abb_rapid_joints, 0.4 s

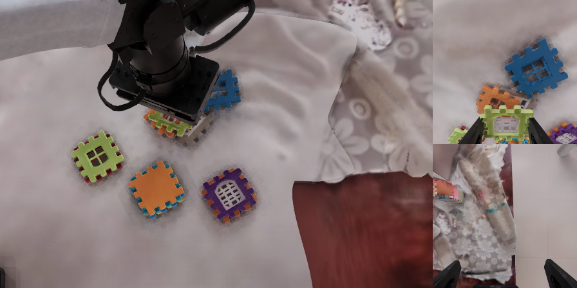R joints -12 76 98 -85 -7 -11, 270 -438 310, 45 2 -89, 1 -100 -2, 95. L joints -59 114 82 -57 -2 -29, 193 86 44, 3 1 -100, -50 -86 -3, 50. Camera -118 13 711, 36 4 -93, -11 -99 -9
T_ROB_R: MoveAbsJ [-12.2,76.4,97.7,-85.1,-6.9,-11.5], vmax, fine, tool0;
T_ROB_R: g_MoveTo 94.5;
T_ROB_L: MoveAbsJ [-59.0,114.3,81.7,-57.2,-1.5,-29.2], vmax, fine, tool0;
T_ROB_L: g_MoveTo 50.0;

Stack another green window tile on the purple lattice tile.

T_ROB_R: g_MoveTo 94.6;
T_ROB_L: MoveAbsJ [-69.0,113.5,83.6,-59.7,-0.6,-17.9], vmax, fine, tool0;
T_ROB_L: g_MoveTo 39.6;
